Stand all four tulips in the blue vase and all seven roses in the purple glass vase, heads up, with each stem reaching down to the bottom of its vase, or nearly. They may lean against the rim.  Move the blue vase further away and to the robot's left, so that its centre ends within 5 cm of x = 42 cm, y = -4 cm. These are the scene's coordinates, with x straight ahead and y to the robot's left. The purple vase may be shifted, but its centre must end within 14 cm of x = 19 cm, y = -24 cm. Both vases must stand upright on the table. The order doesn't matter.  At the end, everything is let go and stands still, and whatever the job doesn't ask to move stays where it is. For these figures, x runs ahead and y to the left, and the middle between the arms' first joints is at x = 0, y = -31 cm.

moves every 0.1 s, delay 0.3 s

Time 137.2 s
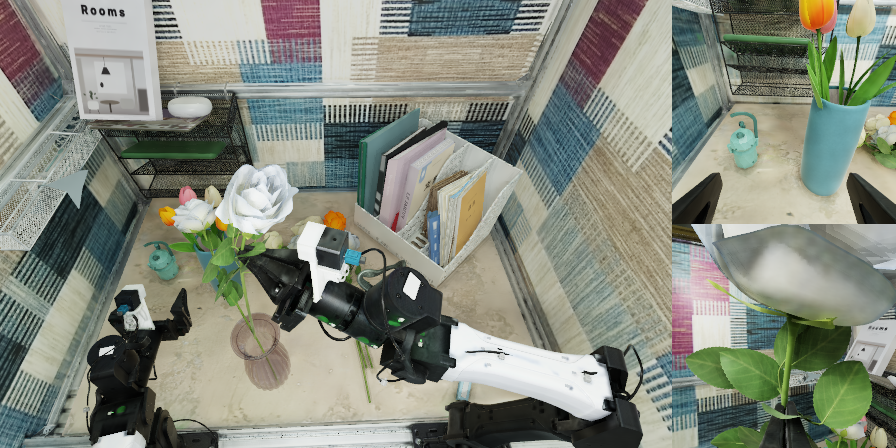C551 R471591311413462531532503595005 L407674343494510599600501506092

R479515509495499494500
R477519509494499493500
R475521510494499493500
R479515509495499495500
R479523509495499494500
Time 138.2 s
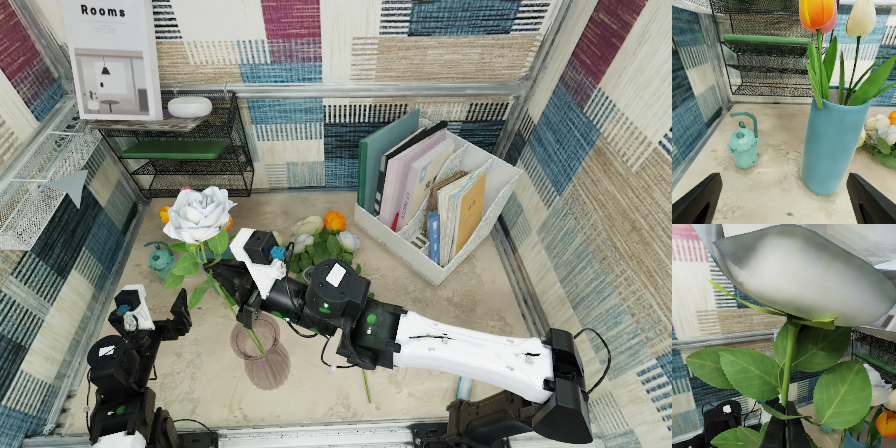C551 R455611319407484533533505594005 L407674343494510599600501506092

R486533507495500494500
R488528505496499495500
R490523503496499496500
R490521504496499497500
R490521504496500497500
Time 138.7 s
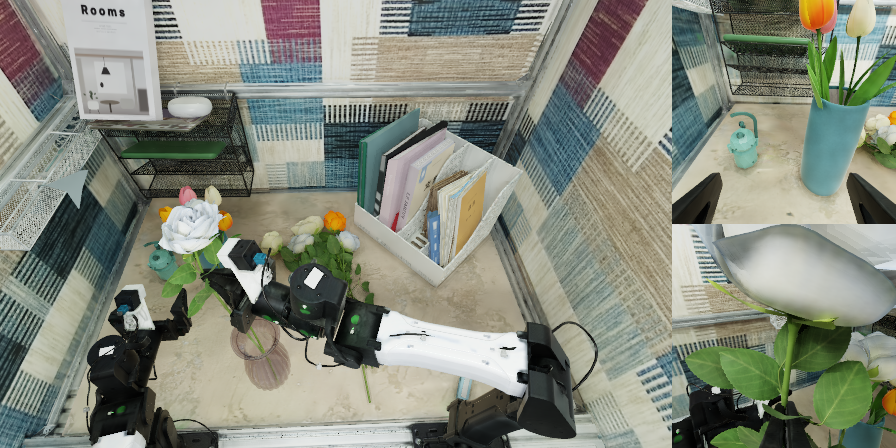C551 R451623321406493534534506594005 L407674343494510599600501506092

R491520503496500497500
R492517503497500498500
R493514503497500498500
R492514503497500498500
R492514503497500498500
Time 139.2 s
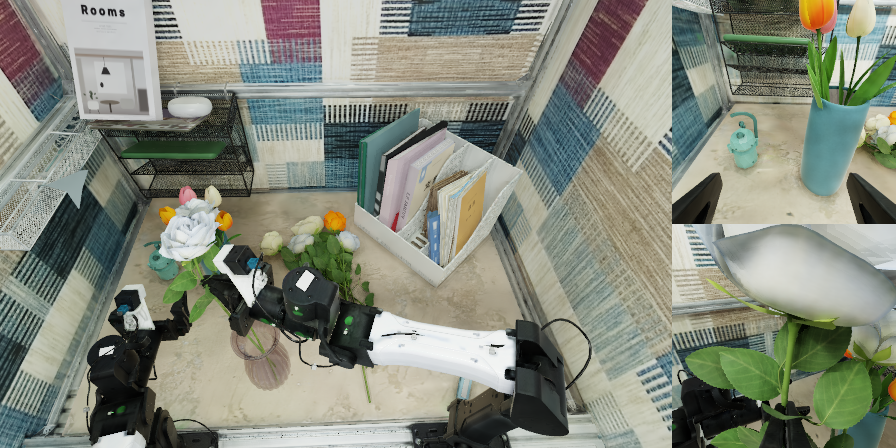C551 R449629322406498534534506594005 L407674343494510599600501506092

R493514502497500499500
R494511502
R495508502
R495504502
R495503502
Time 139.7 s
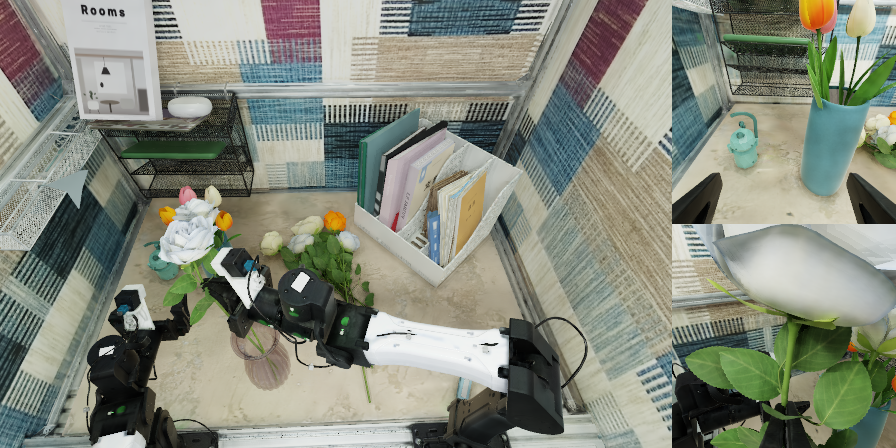C551 R448632322406501534534506594005 L407674343494510599600501506092

R495503501
R496503501
R498499500
R500497500
R500497500
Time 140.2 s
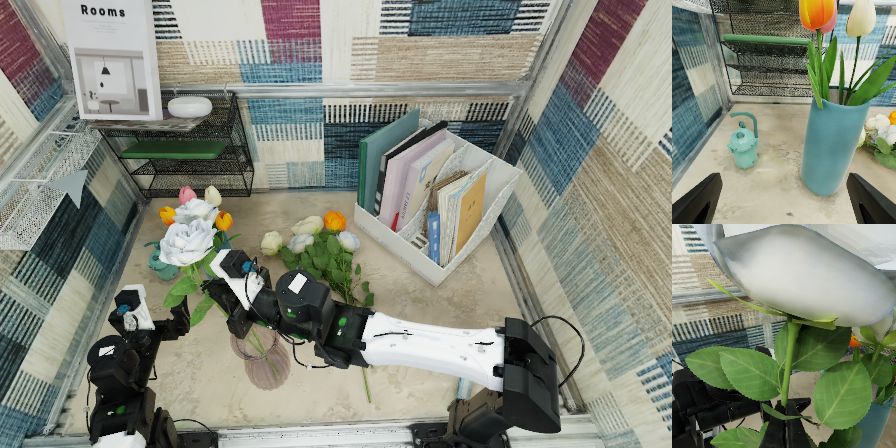C551 R447634323406502534534508594005 L407674343494510599600501506092

R500498500
hold
hold
hold
R500500500500500499514
